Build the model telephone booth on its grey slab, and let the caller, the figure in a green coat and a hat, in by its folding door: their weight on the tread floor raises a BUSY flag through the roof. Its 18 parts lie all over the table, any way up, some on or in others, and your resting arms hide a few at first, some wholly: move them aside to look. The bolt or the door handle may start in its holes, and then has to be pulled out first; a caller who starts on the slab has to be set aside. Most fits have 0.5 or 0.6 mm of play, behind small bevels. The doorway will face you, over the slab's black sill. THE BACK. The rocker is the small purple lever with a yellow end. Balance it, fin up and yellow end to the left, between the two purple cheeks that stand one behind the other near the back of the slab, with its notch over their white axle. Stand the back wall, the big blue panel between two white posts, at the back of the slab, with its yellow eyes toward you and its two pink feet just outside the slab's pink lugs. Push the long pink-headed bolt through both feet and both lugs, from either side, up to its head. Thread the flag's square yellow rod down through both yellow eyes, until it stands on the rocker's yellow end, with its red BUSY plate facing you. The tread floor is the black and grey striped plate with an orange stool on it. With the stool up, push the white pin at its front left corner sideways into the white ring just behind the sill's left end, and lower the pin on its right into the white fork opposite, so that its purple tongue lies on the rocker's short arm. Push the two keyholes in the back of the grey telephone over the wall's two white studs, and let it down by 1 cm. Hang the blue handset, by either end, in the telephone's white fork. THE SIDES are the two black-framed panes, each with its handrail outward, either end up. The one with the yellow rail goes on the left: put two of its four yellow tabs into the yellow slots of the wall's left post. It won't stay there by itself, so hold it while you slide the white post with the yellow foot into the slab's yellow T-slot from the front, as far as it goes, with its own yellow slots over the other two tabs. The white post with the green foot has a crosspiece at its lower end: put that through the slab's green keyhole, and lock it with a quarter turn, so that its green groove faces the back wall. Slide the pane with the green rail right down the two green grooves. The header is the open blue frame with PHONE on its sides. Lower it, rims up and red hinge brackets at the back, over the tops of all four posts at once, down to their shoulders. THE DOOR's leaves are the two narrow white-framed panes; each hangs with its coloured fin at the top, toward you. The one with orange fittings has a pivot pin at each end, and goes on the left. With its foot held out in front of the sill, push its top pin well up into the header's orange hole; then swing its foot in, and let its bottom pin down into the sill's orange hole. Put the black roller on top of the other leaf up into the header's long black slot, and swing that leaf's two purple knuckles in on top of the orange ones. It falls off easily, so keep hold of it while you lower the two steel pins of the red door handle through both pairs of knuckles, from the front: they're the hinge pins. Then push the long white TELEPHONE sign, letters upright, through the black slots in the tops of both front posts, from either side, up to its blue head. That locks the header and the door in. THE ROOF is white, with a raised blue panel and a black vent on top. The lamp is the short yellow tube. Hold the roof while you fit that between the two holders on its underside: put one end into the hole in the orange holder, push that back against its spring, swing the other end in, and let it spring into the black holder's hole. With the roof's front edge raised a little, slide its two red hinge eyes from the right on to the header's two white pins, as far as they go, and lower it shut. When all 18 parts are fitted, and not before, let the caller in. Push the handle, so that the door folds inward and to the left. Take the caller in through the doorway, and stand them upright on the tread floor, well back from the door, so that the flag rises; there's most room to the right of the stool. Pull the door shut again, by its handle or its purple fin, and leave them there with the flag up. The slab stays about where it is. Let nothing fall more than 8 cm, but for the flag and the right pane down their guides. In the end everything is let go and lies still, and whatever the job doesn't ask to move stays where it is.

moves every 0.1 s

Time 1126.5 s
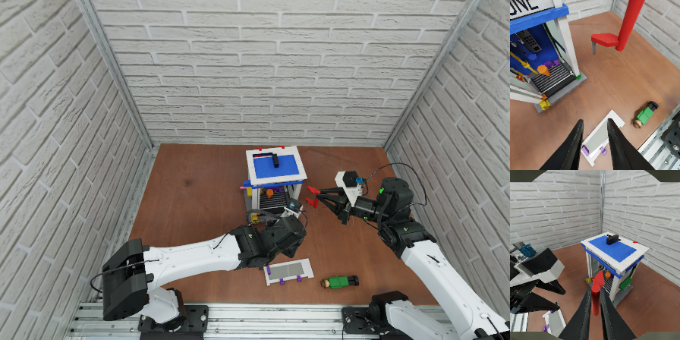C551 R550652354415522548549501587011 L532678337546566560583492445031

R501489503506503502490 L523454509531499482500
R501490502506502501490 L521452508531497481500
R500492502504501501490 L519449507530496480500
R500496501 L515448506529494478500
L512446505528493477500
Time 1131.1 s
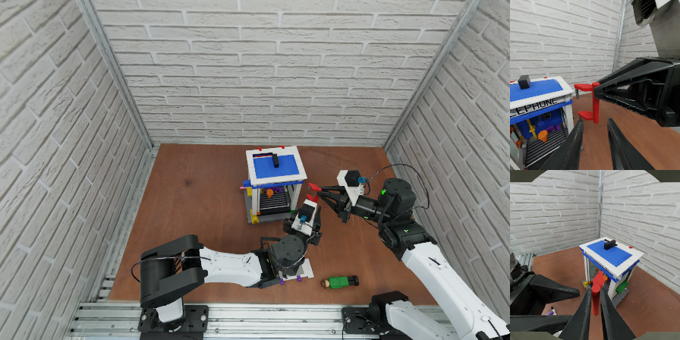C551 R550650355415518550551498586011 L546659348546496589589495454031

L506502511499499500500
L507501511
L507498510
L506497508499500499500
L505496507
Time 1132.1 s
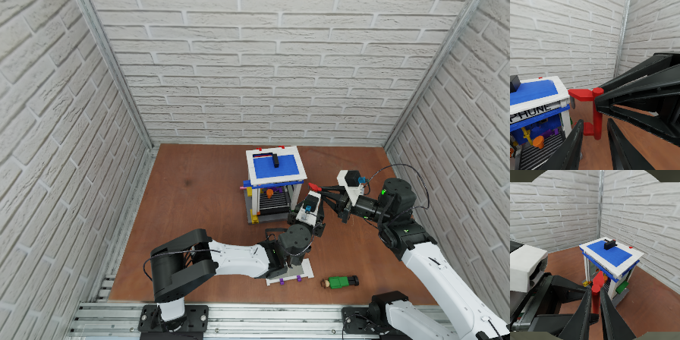C551 R550650355415518550551498586011 L549660355544498590590495456031

L503496502
L502497500
L502497500
L502497500
L501498500
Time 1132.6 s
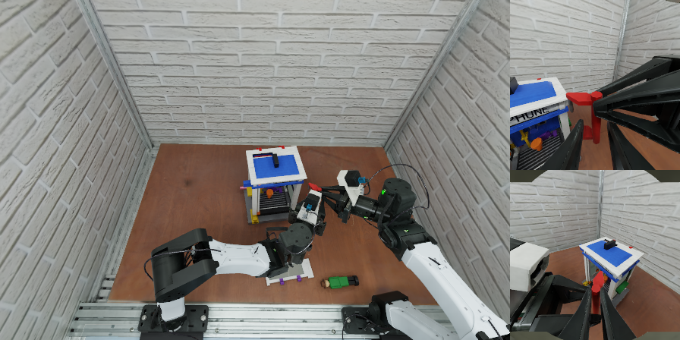C551 R550650355415518550551498586011 L550659355544498590589494455031

L500499500500500500470
L500500500500500500470
L500501500500500500488
L499500500500499500490
L499500500500499500490
L499500500500499500490
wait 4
R500500500500500500514
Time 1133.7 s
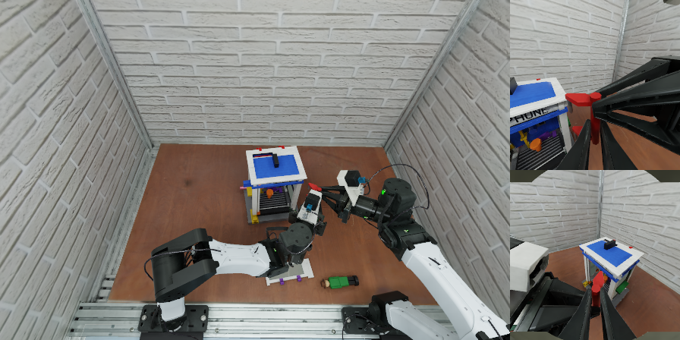C551 R550650355415518550551498586011 L550659355545498589589494455011

R500499500500500500514
R500500500500500500512
hold
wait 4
R508498496
R514497492
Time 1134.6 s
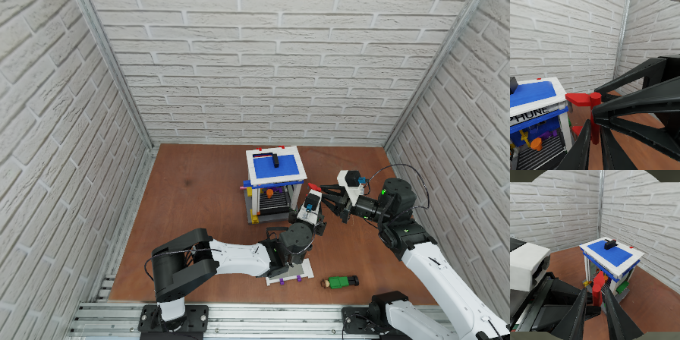C551 R551650355415518550551498586023 L550659355544498590589494456011

R513496491
R513496488
R511498488
R513498489
R511498489
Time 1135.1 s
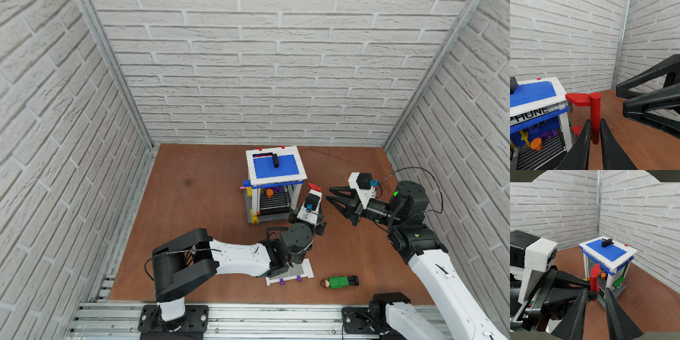C551 R557648352416518551552498586023 L550659355544498590589494456011

R507498491
R505498491
R506497492
R507495492
R508495492
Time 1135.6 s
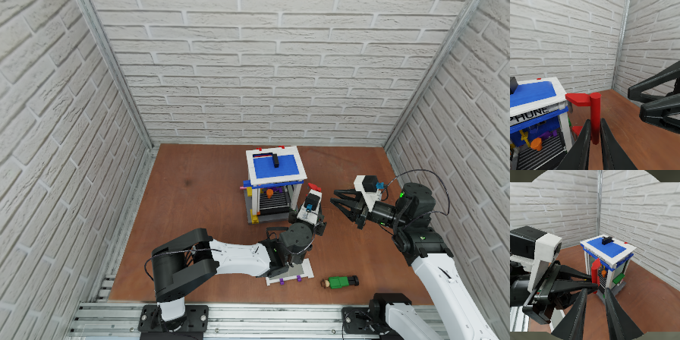C551 R559649350416518551551499586023 L550659355544498590589494456011

R505494493
R503494494
R501493495
R501493497
R501492497
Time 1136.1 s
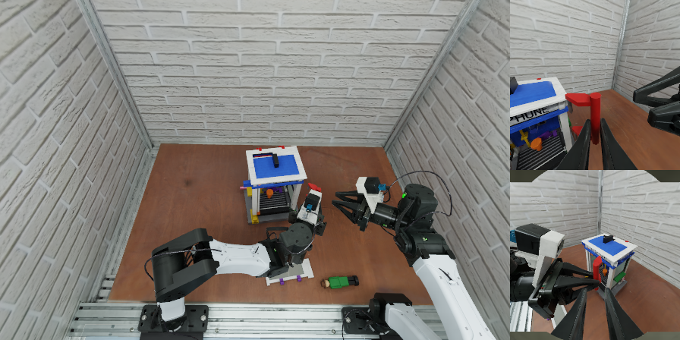C551 R560649349415519550551500586023 L550659355544498590589494456011

R501492498
R501493498
R500495499
hold
hold
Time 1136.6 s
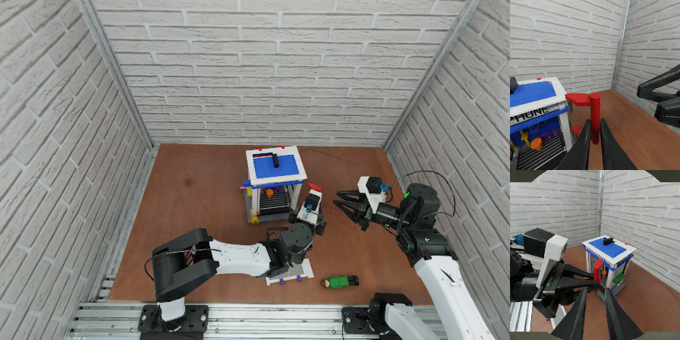C551 R560647348415518550550498586023 L550659355544498590589494456011

hold
L504497496498503507490
L507495492496504515490
L507480489496507516490
L503465487498510513490
L501471488499509509490
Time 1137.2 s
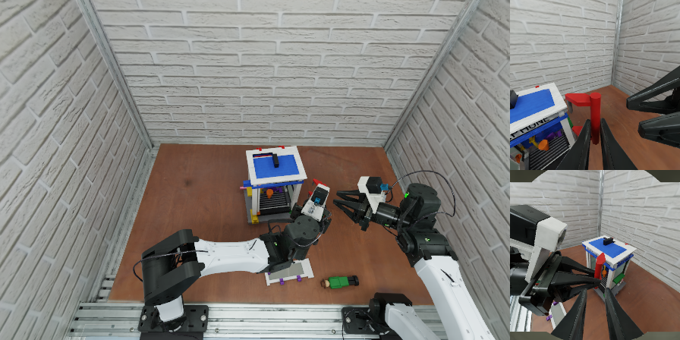C551 R560647348415518550550498586023 L551652354548505588588502452011

R499501507507503496493 L494474492499509508490
R499501514513505492493 L489477496499510508490
R500501514513505492500 L490483497499509507490
R496505517517506489500 L484477501500508503490
R493508520519506487500 L482477503500507502490
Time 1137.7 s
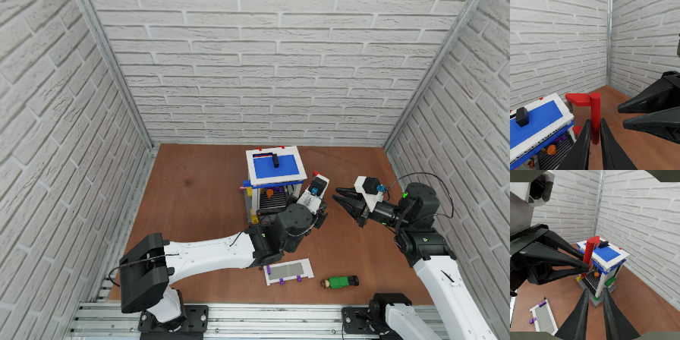C551 R559646351418517555552482583017 L548643353555508583583506445011

R487512521522506484500 L478481504500508503490
R487513523524507483500 L474483504500509504490
R485515523525508483500 L471486503500508503490
R485513522526509483500 L470492502500508504490
R484510519527509484500 L475500500499507504490
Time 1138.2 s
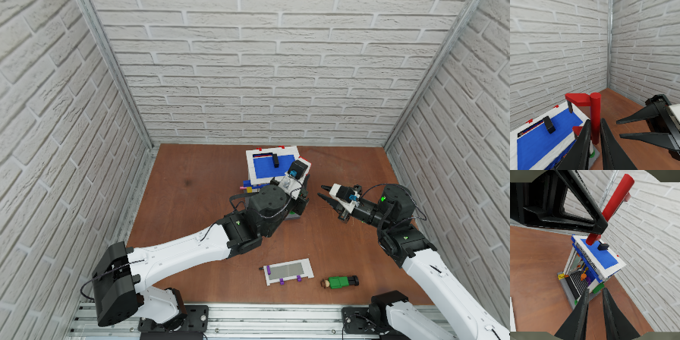C551 R551650356422518560546451574017 L536633357559507580580506440011

R483507517528510484500 L480507500499506505490
R483503514529510485500 L486512497498507506490
R483503512529511486500 L488515495497508506490
R484502509528512486500 L480514494497509506490
R484500506529513487500 L472512493497510506490
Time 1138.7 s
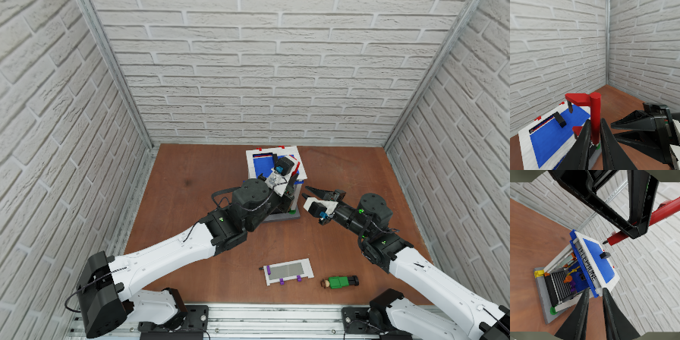C551 R540653358427511568536422552017 L528634358563511577576507436011

R485498503529514487500 L471511492498510505490
R487498500529515488500 L476511490498510504490
R488494496530515490500 L478516485497512505490
R489490492530515492500 L476521482496514506490
R486489494531514495500 L470521480496514505490
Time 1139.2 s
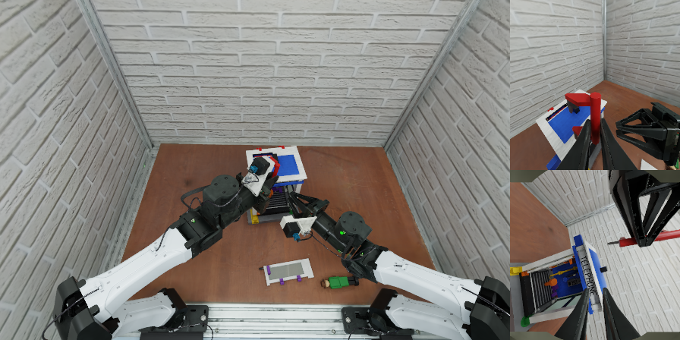C551 R529654353433499574524405520017 L515635356569514571571508430011

R484490497532514497500 L467519479496513504490
R487502508527512497500 L476519479497513503490
R491510514523511497500 L486520479498514503490
R497507514519509500500 L495521481498514503490
R501511513514507500500 L491524478498516502490
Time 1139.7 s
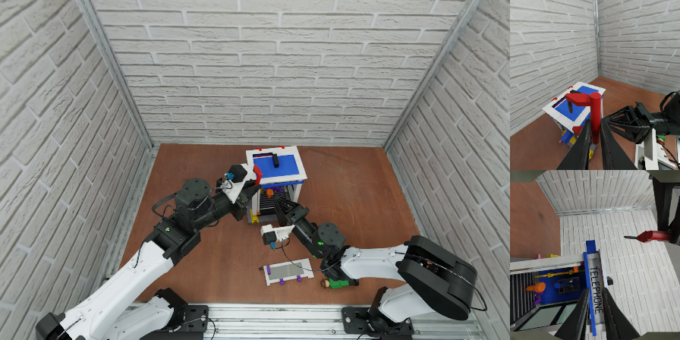C551 R519664357437489577512401495017 L505638351576516563563507422011

R503514513510506500500 L485525473498519501490
R505513512507506500500 L485523471499519500490
R504516512504505499500 L483525472502519499490
R503515511501504499500 L480528475504519498490
R503512510500504499500 L479528480505517498490
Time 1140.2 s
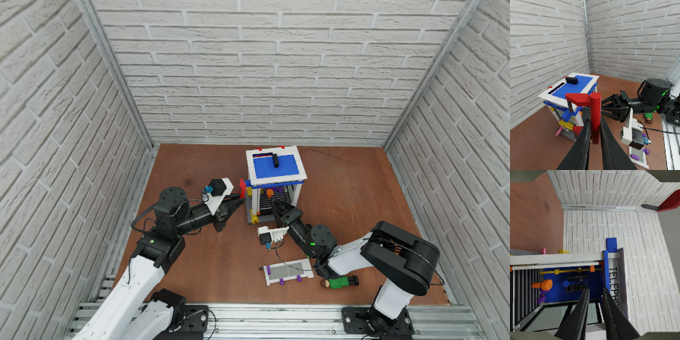C551 R518673361439490579506401492017 L493648345583516553553506415011

R500508511500503499500 L483525491507514498490
R498505512500502500500 L487523500510512498490
R495505515499502500500 L485527510511508499490
R497507511 L490521508509506499490
R497506510 L491523508508505499490
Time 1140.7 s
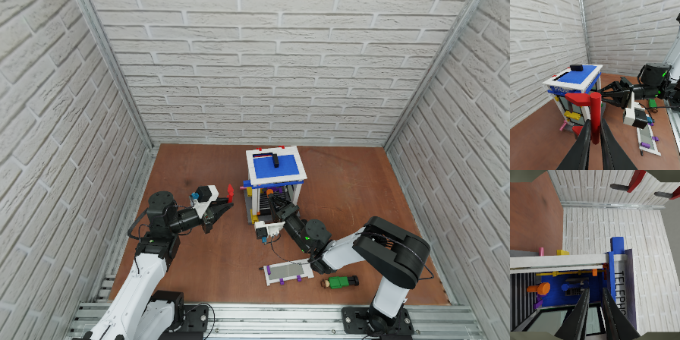C551 R516674365441490580505401491017 L486658349586512549548509413011

R497504510499501500500 L490524508508504500490
R496502513 L486530511507503500490
R497503511 L489527508505503500490
R500506506 L489529504503503500490
R501508503 L488529501503503500490
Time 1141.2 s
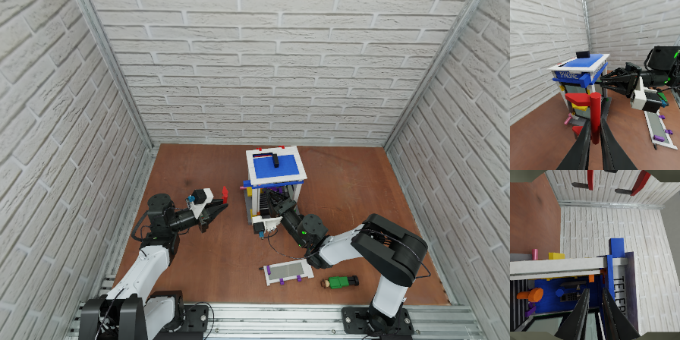C551 R514672369441489580506401490017 L480669355586511550549511414011

R502509501 L486536501501502500490
R502508502 L491528498
R502508502 L494524494501503499490
R503508502 L495519492502503499490
R503506501 L493523491499503498490
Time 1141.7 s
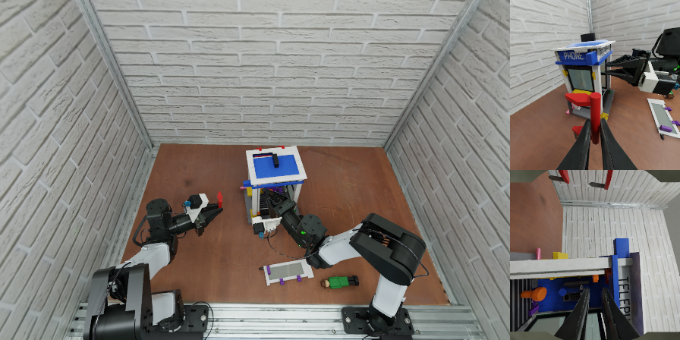C551 R514674369441490580505400492017 L475680357585512551551508414011

R503502501 L496519492499503499490
R502500499 L497516491499502499490
L499514490498502499490
L498516490496502498490
L499516491495502498490
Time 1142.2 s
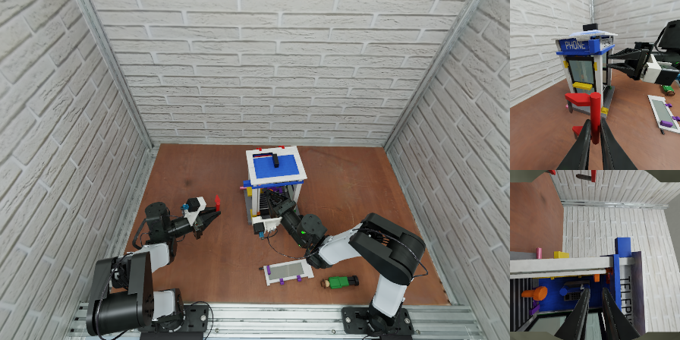C551 R514674369441491580505400492017 L473684357585512552552505415011

L499516491495502498490
L500515490496502498490
L499515490496501498490
L500513490496502498490
L501510490497502498490
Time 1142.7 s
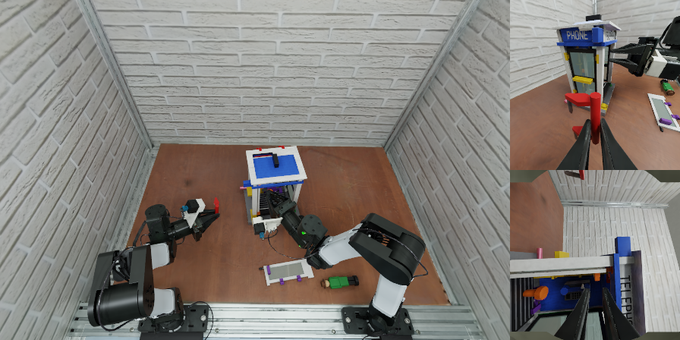C551 R514674369441491580505400492017 L472688356584514552553502415011

L502507491498502498490
L502507491498502499490
L502507491498502499490
L502507491497502498490
L502506492498502498490
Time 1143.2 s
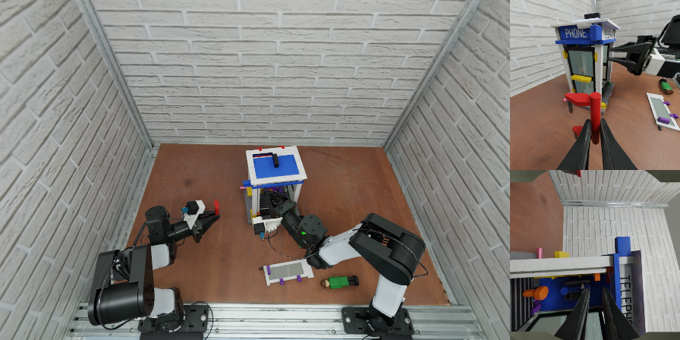C551 R515674369441491580505400492017 L472689355584514552552500415011

L501503494
L501500498
hold
hold
hold
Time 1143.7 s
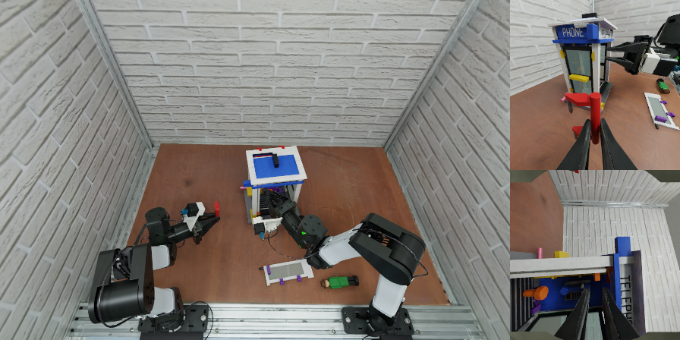C551 R515674369441491580505400492017 L473689354585513551551501414011

hold
hold
hold
R499499503501501501500
R498499506
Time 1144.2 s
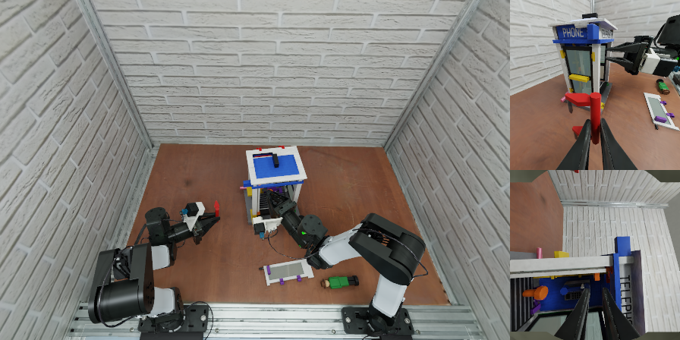C551 R515674369441490580505400492017 L473689354585513551551500414011

R496499508
R494499510
R494498509
R494499509
R494501510
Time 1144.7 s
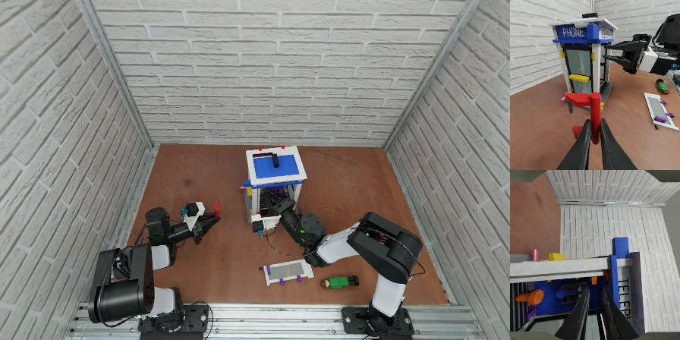C551 R513673370442488580507401491017 L473689354585513551551500414011

R495502509
R494503510
R493504510
R493505511
R493505510
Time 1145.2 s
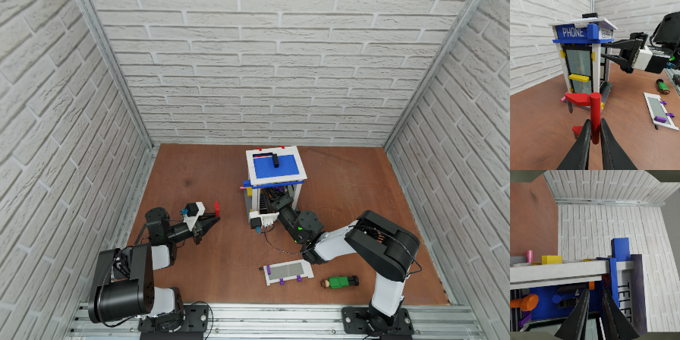C551 R512672373442487581508401490017 L473689354585513551551500414011

R493506509
R492506509
R493506509
R492506509
R500500500500500500500
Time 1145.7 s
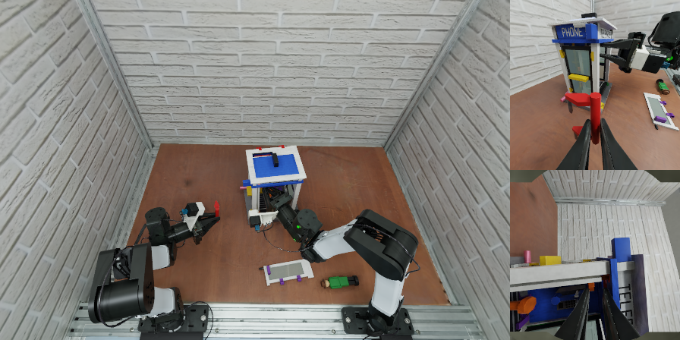C551 R512671374443487581508401490017 L473689354585513551551500414011

hold
R500501499
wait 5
R500501500
hold
R500502500
R499503500
R499503500
R500504500
R500504500
R500505500
R499506500
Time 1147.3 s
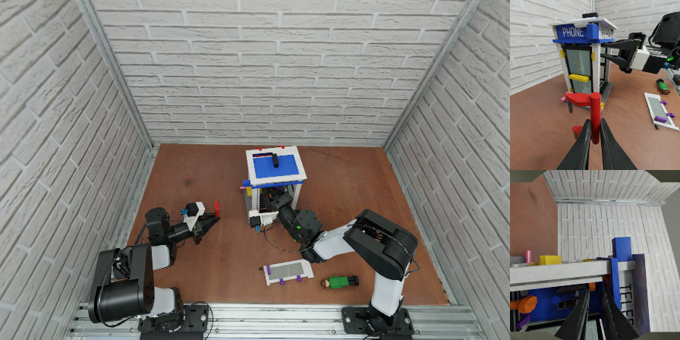C551 R512672373443487581508401490017 L473689354585513551551500414011

R500506500
R500506500
R500506500
R500506501
R500506501
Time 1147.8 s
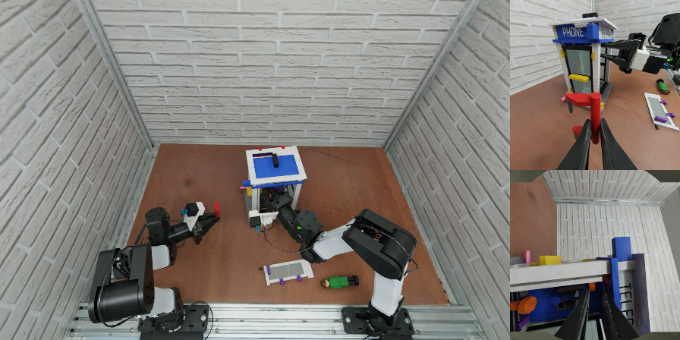C551 R512672373443486581508401489017 L473689354585513551551500414011

R500505501
R500505500
R500505500
R500505500
R499503500
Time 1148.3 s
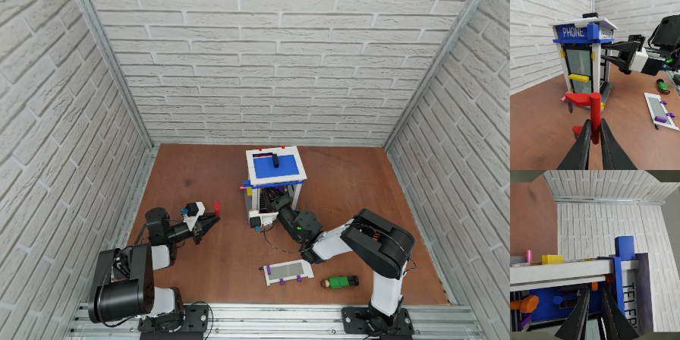C551 R512673374443486581508401489017 L473689354585513551551500414011

R499502500
hold
hold
hold
hold
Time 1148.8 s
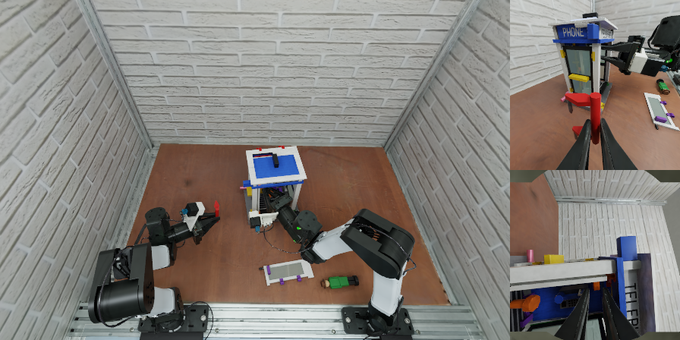C551 R512673374443487581508401490017 L473689354585513551551500414011

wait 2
R499499500
R498499501
R497499502
R497498502
R496497503
R496495503
R495494504
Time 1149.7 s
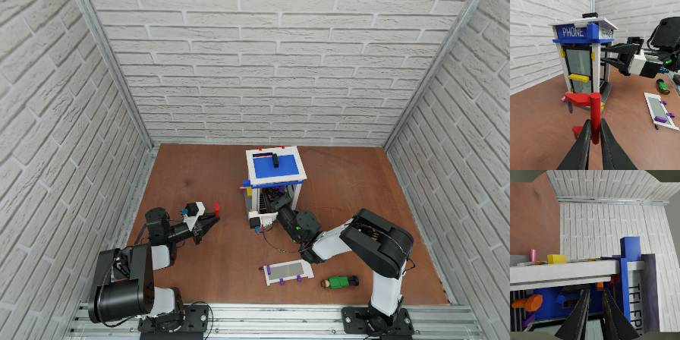C551 R512674374443488581507401491017 L473689354585513551551500414011

R495494504
R495494504
R500500500500500500500
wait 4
R500499500
R500499499
R500498499
R500498499
R500498499
R500497498
R500497498
R500496498
R500496498
R500496498
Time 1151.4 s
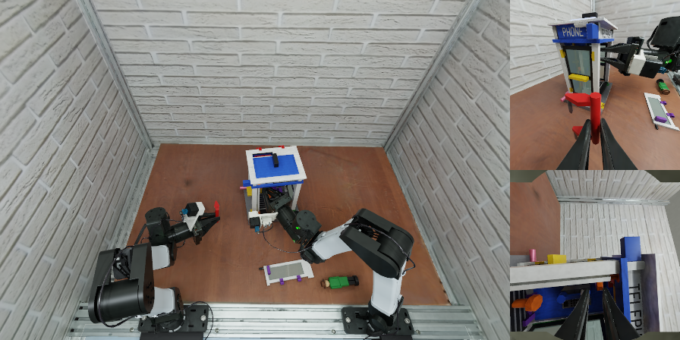C551 R512674374443489581507401491017 L473689354585513551551500414011

R500496498
R500496498
R500496499
R500496499
R500496499
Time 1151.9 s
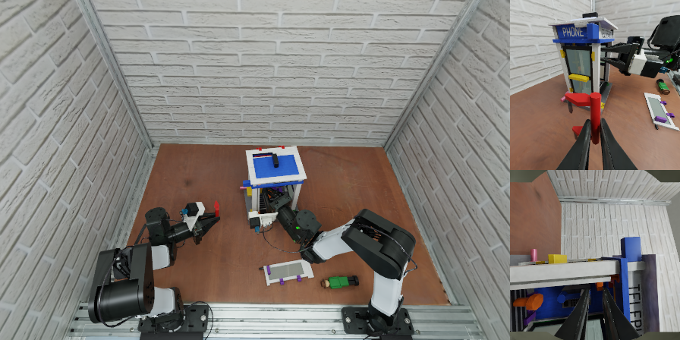C551 R512674374443490582506401491017 L473689354585513551551500414011

R500496499
R500497500
R500497500
R501497500
R501497500
R500497500
R500497500
R501497500
R501497500
R500497500
R500498500
hold
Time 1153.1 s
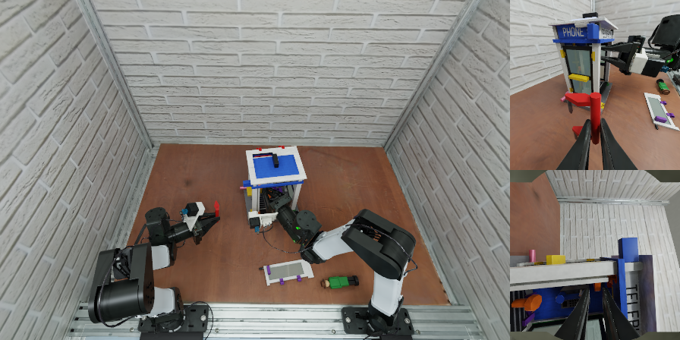C551 R512674373443489581507401491017 L473689354585513551551500414011

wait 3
R499500501
R499500502
R498500502
R498500503
R497500504
R497500504
R496500505
R496501505
R496501506
R496503506
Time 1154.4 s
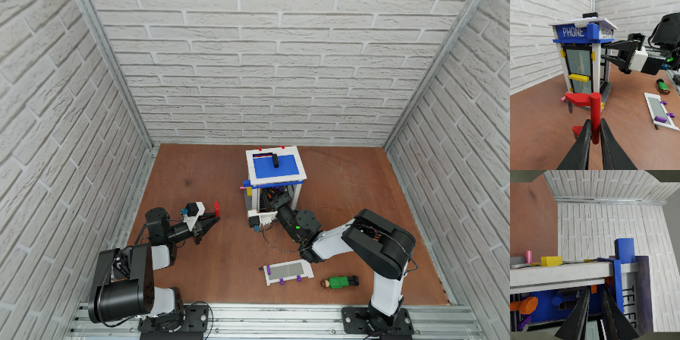C551 R511672374443487581508401490017 L473689354585513551551500414011

R496504506
R496505505
R497505505
R497505505
R497505505
